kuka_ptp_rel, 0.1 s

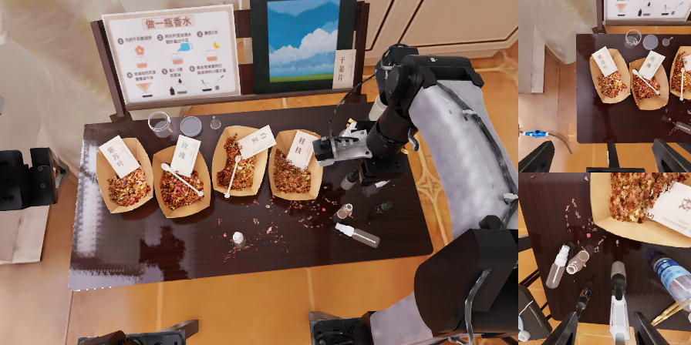R joints -4 103 91 -83 -3 -94, 310 -241 132, -10 8 -99, 99 -1 -10, 54. L joints 13 76 98 -84 6 10, 271 279 298, 46 1 -89, 3 -100 1, 92. Camera 99 -27 701, 36 -2 -93, -7 -100 0

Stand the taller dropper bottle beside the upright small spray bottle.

R: PTP_REL {A1 -1.64, A2 0.01, A3 -1.61, A4 2.35, A5 -0.92, A6 -0.11}
R: GRIP(52.7)
